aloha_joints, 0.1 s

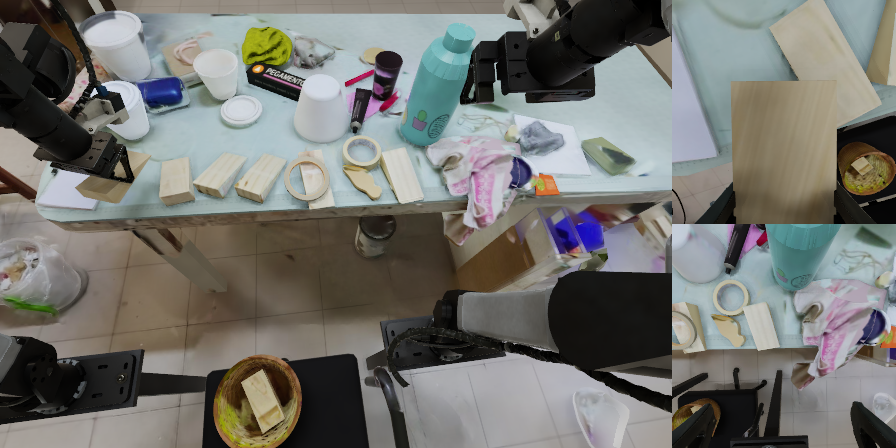R joints -13 77 97 -85 -5 -11, 270 -357 298, 43 -1 -90, -2 -100 0, 93. L joints -9 98 77 -62 4 10, 329 249 107, 10 -8 -99, -33 -94 4, 57. Camera -43 -80 580, 45 -10 -89, -12 -99 6
[-0.149, 1.712, 1.340, -1.087, 0.062, 0.182, 0.61, -0.234, 1.349, 1.696, -1.481, -0.093, -0.191, 1.00]

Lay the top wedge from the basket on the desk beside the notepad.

[-0.128, 1.767, 1.305, -0.945, -0.003, -0.035, 0.45, -0.234, 1.349, 1.696, -1.481, -0.093, -0.191, 1.00]
